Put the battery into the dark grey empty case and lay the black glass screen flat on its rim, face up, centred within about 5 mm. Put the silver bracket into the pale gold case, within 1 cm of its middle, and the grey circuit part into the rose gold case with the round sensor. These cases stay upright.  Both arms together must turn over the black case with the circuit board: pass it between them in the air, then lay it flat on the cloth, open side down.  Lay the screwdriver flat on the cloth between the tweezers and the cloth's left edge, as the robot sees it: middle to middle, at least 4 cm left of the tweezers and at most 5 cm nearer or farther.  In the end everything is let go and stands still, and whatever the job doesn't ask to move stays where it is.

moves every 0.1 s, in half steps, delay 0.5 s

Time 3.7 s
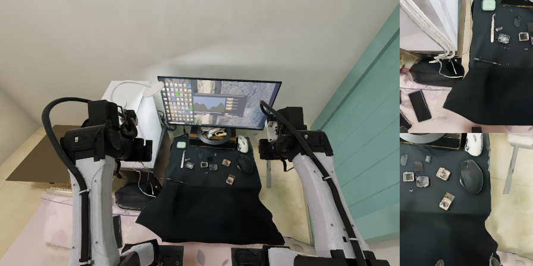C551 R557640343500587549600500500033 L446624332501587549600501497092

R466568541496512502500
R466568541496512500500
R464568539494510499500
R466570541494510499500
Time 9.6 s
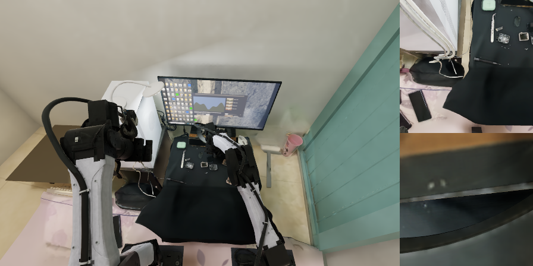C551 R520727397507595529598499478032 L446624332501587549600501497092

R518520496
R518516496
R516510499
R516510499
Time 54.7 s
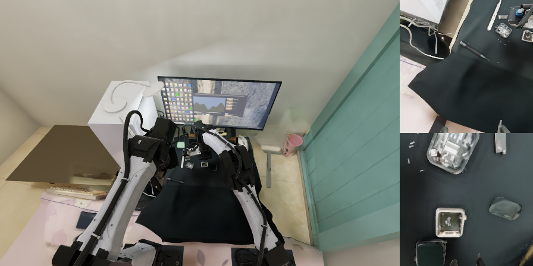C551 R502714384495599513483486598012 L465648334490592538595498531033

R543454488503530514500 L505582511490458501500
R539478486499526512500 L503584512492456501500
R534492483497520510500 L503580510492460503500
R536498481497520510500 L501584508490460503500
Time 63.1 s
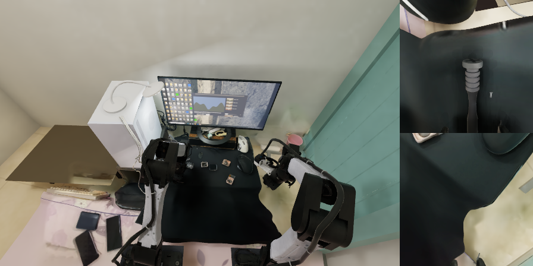C551 R574696338484596522579499561012 L465730354477597487525519595033

L495502493
L496500496
hold
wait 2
L500502500
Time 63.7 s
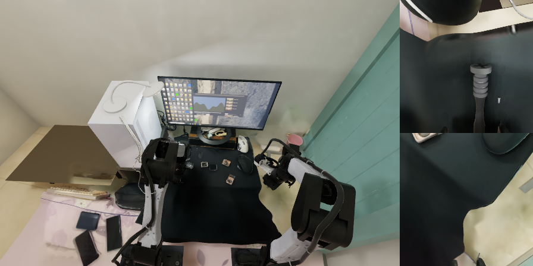C551 R574696338484596522579499561012 L464730353477596486524520595033

L500506496498500502500
L500506496
L500506498
L502506500
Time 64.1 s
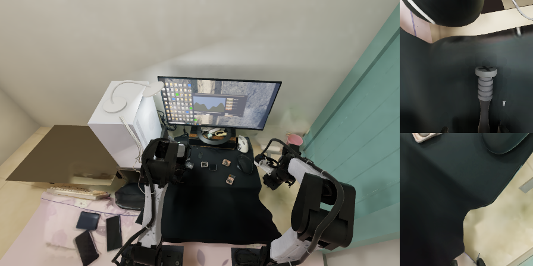C551 R574696338484596522579499561012 L463730353476596485524520595033

L502506500
L502506500
L502506500
L502506500
L502506500
L502506500500500500475
L502506500500500500475
L502504500500500500489
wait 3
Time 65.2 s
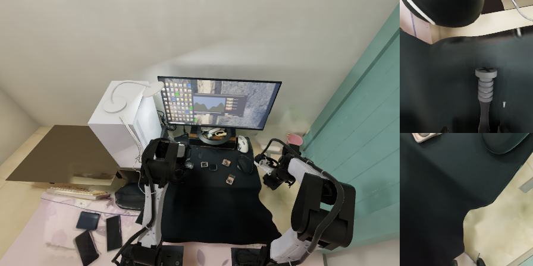C551 R574696338484596522579499561012 L463730352476596485524521595018

L504474518508500499500
L509444537518500496500
L510428547522500496500
L511410555529500495500
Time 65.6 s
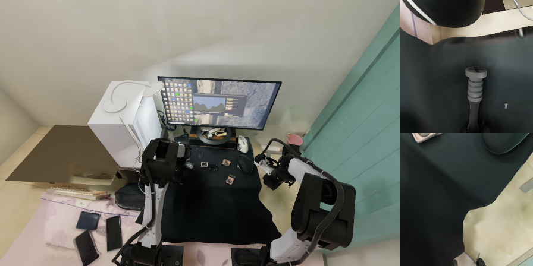C551 R574696338484596522579499561012 L463730352475596485525521595008

L510406543522500496500
L506410525514500497500
L504428518506516499500
L506438527508534499500
L505444539508548499500
L504442543508554501500
L506442549508556501500
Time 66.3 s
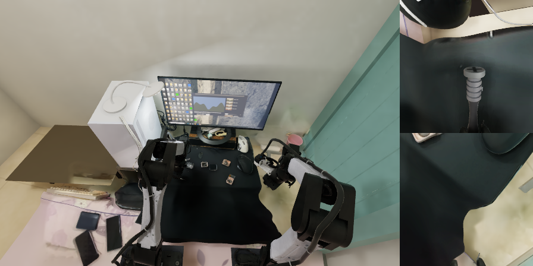C551 R574696338484596522579499561012 L464722356477597491525515596008

L505442557510558499500
L506440565512560499500
L508440567512560499500
L508442569512560499500
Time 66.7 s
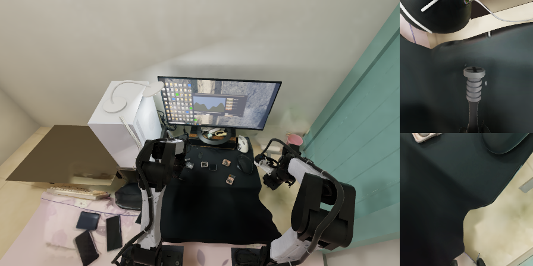C551 R574696338484596522579499561012 L463720356475596491537518591008

L508444569512560499500
L506448567510560499500
L506452565508560501500
L506456565508560501500
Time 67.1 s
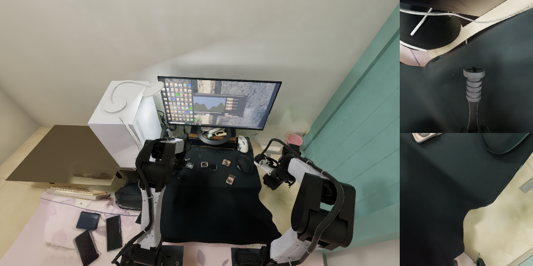C551 R574696338484596522579499561012 L462719359474596495560520577008

L504462563508560501500
L501470556506560501500
L499476550504556500500
L500478540504542500500
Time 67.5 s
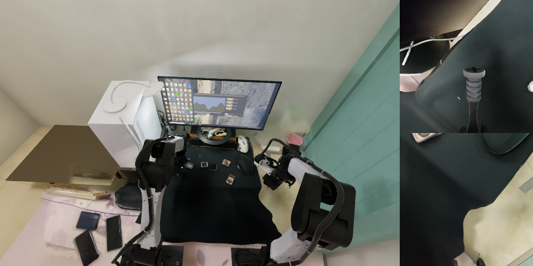C551 R574696338484596522579499561012 L463716366474597504582519554008

L503482536502538498500
L505486537502538498500
L505486537504538496500
L507488535502544496500
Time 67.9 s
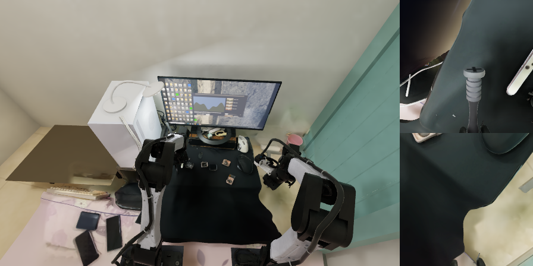C551 R574696338484596522579499561012 L463715373476596512594520529008

L507490533502548496500
L508490527500538496500
L508490519501526494500
L509490515503514494500
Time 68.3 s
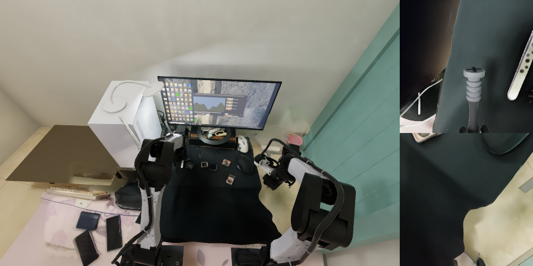C551 R574696338484596522579499561012 L462715375476596515597522513008

L509486515505508492500
L509486515505504492500
L507486513503502492500
L505486512505502494500
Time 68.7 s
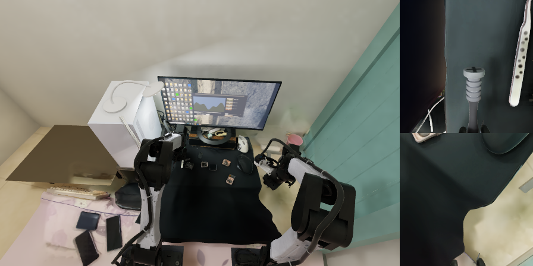C551 R574696338484596522579499561012 L462715378479596519597523493008

L505486512
L505488509
L503486510
L501488508
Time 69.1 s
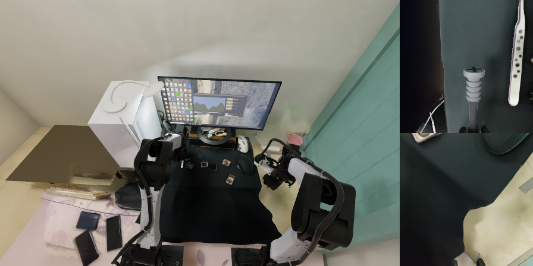C551 R574696338484596522579499561012 L462715379481596519597521490008

L501488508
L501490506
L500490504
L500490504
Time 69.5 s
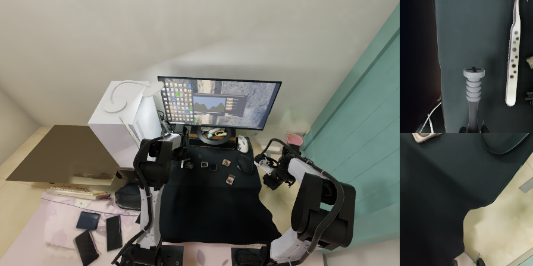C551 R574696338484596522579499561012 L463715379482597519597520489008

L500490504
L500490504
L500492502
L500492502
L500494502
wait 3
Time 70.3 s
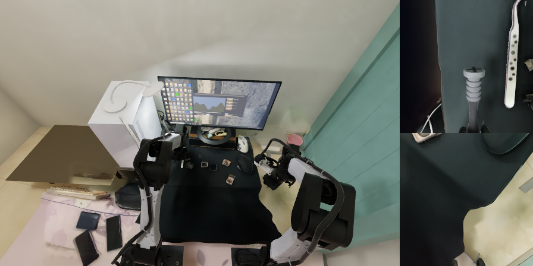C551 R574696338484596522579499561012 L463715380483596520597520489008

L496502520
L494502540502498500500
L492514547
L485548531492498501500
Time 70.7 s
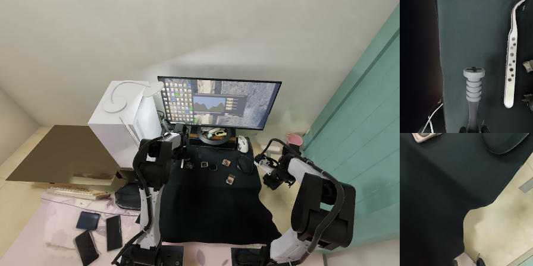C551 R574696338484596522579499561012 L463714380483596521597520489008

L483580511484500503500
L485588507484500503500
L488586505486500503500
L492584501486502501500
L493584493486502501500
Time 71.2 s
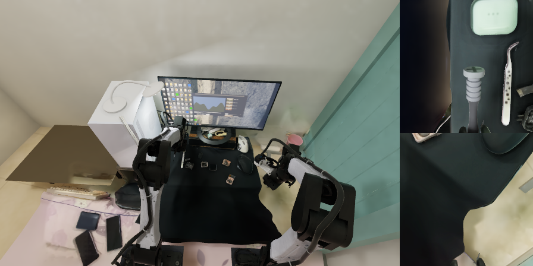C551 R574696338484596522579499561012 L463707391484594530598519492008

L493586485486500501500
L495574484488500501500
L498570482488500501500
L498568482488500501500
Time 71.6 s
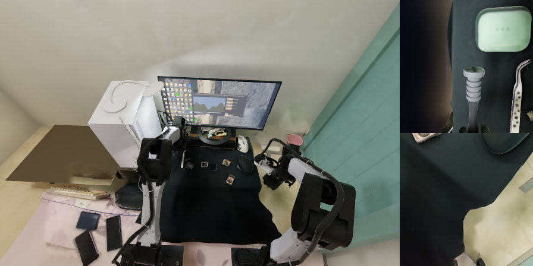C551 R574696338484596522579499561012 L461714395483594528598520492008

L496570480488500501500
L496566480488500501500
L496564478488500501500
L496566476486500501500
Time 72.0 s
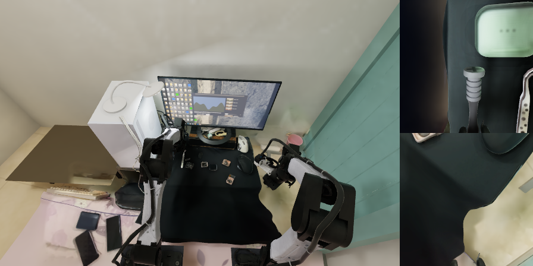C551 R574696338484596522579499561012 L461718396483595527598520492008

L494572473486500501500
L495574471486500501500
L496566474486500501500
L495560471486500501500
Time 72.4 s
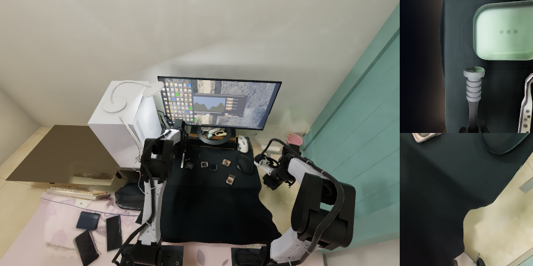C551 R574696338484596522579499561012 L461721396483595527598520492008

L495558471486500501500
L495558471486500501500
L495558471486500501500
L495558471486500501500
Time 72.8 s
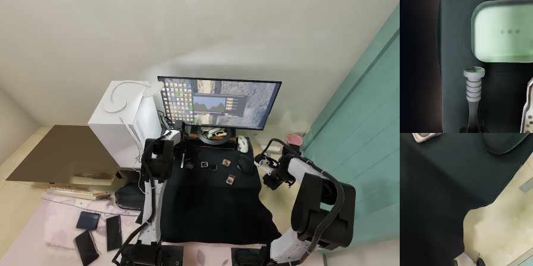C551 R574696338484596522579499561012 L461723396483595526598520492008

L496548476488500501500
L497528484492500499500
L501508494
hold
hold
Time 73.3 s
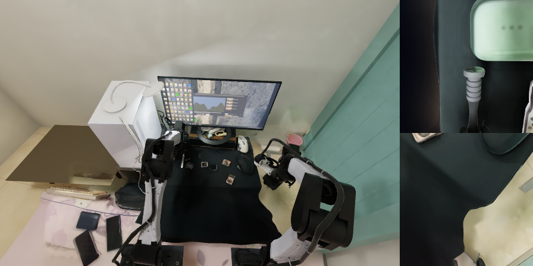C551 R574696338484596522579499561012 L460727394482596524598520491008

hold
hold
hold
hold
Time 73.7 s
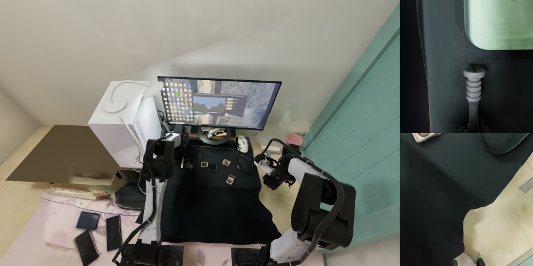C551 R574696338484596522579499561012 L460730393482596521598520491008

hold
L500500502502500500508
L500500502502500500508
L500500500500500500506
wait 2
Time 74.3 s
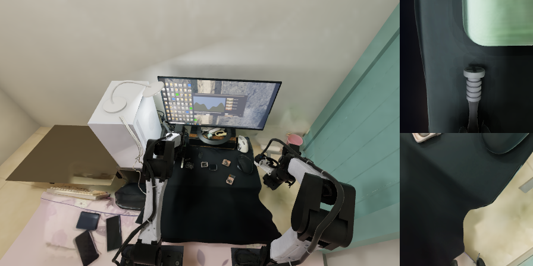C551 R574696338484596522579499561012 L460730392483596520598520490008

hold
L501472512508500501500
L504442526514500499500
L503424530516500499500
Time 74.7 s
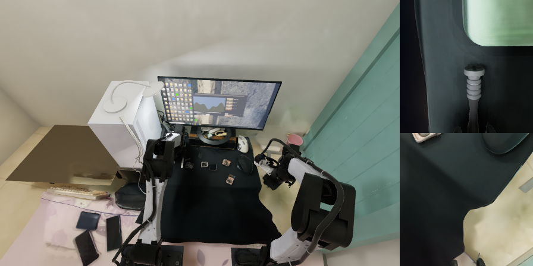C551 R574696338484596522579499561012 L460730392483596520598520490015

L503406536520500498500
L503392532518500500500
L502388522514500499500
L505402512506516501500
L509416513504532498500
L515426511502546498500
L520432506500552498500
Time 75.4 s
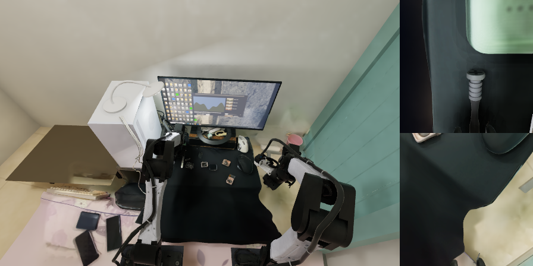C551 R574696338484596522579499561012 L460725395483596524598519491015

L524438500498554498500
L528442497498556498500
L531450493498556496500
L533454489496558496500
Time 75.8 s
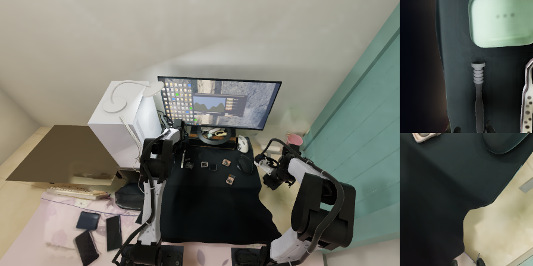C551 R574696338484596522579499561012 L461719394485596523596520480015

L536460483494558497500
L540466482494558497500
L540470484496558496500
L540476484496558496500
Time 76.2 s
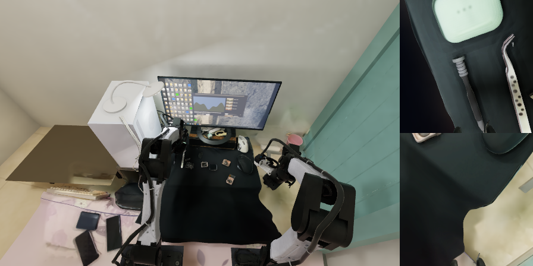C551 R574696338484596522579499561012 L463717392491597520589517458015

L542484484496558496500
L540488482496552496500
L538492481494546495500
L534498481494538497500
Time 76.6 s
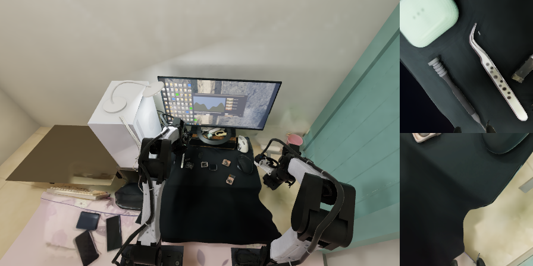C551 R574696338484596522579499561012 L466717390497599515573512433015

L532504485494534497500
L529508489496530498500
L529512489494530495500
L527516488494528495500
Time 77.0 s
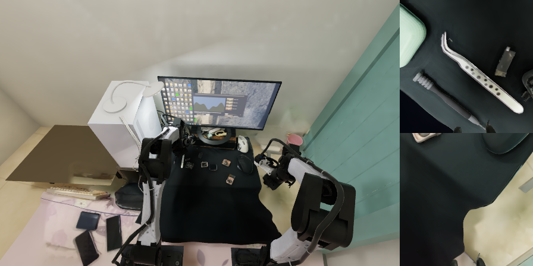C551 R574696338484596522579499561012 L468718389502599513555510417015

L527512490494520495500
L525504494496514498500
L522498498498508498500
L522498498500506498500
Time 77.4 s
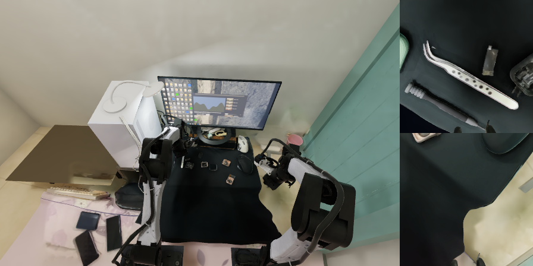C551 R574696338484596522579499561012 L469718388503599511545509411015

L522498496498506498500
L523500492498506498500
L518500496
L510500497
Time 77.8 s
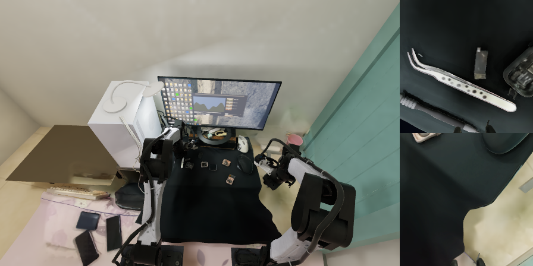C551 R574696338484596522579499561012 L470720387505600509538506408015

L502500496
hold
hold
L513506509500500504506
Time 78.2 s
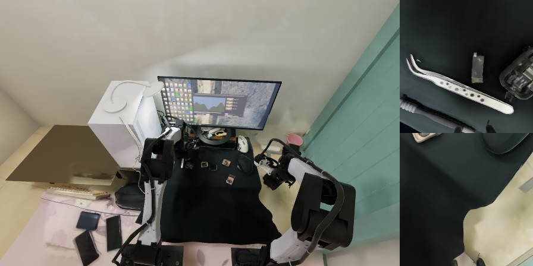C551 R574696338484596522579499561012 L472720386505600508535506407015

L528510521499500508506
L534524525499500514500
L528536521499498516500
L509530513501494514500
L493524509501492512500
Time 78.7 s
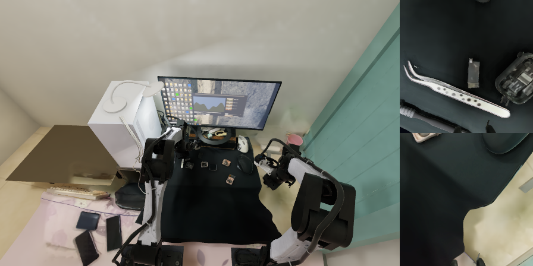C551 R574696338484596522579499561012 L473720386506599508535506406017

L487516513503492510500
L489518511503494508500
L491520505501494506500
L492518503501494506500
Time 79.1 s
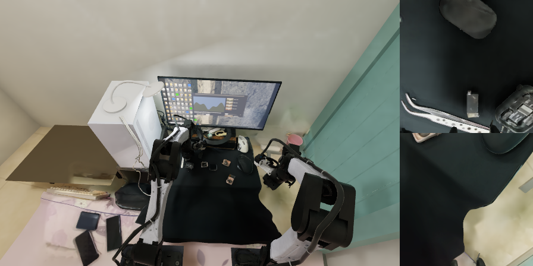C551 R574696338484596522579499561012 L481725389503600505531504405020

L492516503501494506500
L492516503501494506500
L492520501501494506500
L494518503501494506500
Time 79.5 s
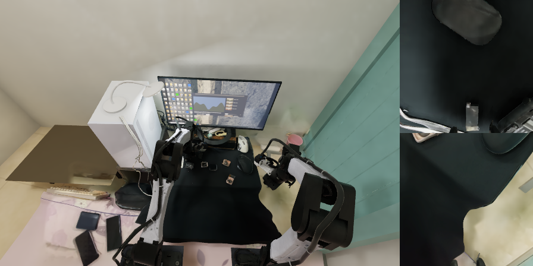C551 R574696338484596522579499561012 L480728389501600504532504405020

L492514501501494506500
L492514501501496506500
L492510501501496506500
L492510501501496506500
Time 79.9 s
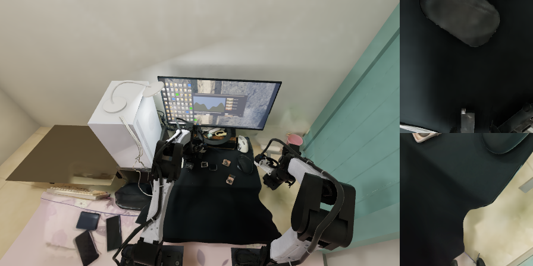C551 R574696338484596522579499561012 L480730388500600504532503405021

L492510501501496506500
L492510501501496506500
L492510501501496506500
L492510501501496506500
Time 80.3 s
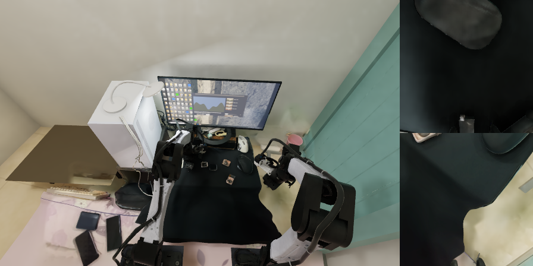C551 R574696338484596522579499561012 L480731388500600503532503405021

L494510497500496504500
L496506498
L498504498
L498504498
L498504498
L498504498500500502488
L498504498500500502488
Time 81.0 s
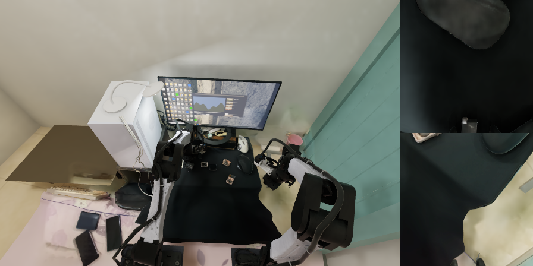C551 R574696338484596522579499561012 L479732388499600504533504406021

L498504498500500502494
L498502496
L498502496
L498504496
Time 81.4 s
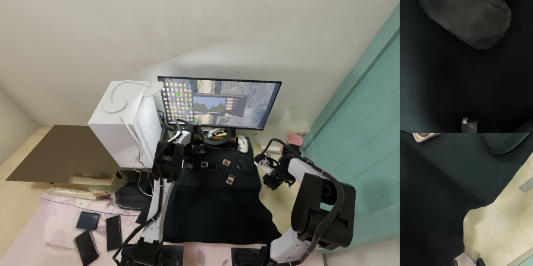C551 R574696338484596522579499561012 L479732388499600504534504406015

L501474508504500498500
L504446522510500497500
L505430529514500495500
L507414535518500496500
L507386535518500496500
L509362539520500496500
L527370531520514496500
L546390528523530494500
L571418512518542496500
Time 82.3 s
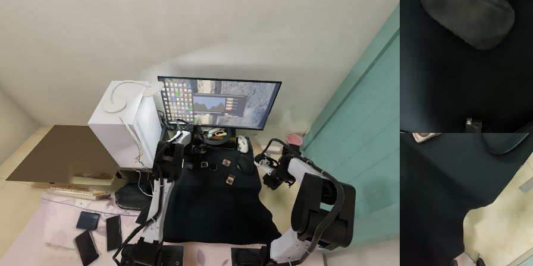C551 R574696338484596522579499561012 L479731388498600504534505406010

L587442498514548497500
L572450499512540497500
L574444503514538495500
L577438509517536493500
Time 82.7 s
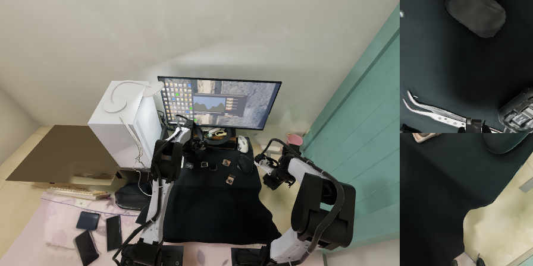C551 R574696338484596522579499561012 L480722390498600508532508406010

L579434509517534493500
L592436508517536491500
L598438509519538492500
L595440511519538490500
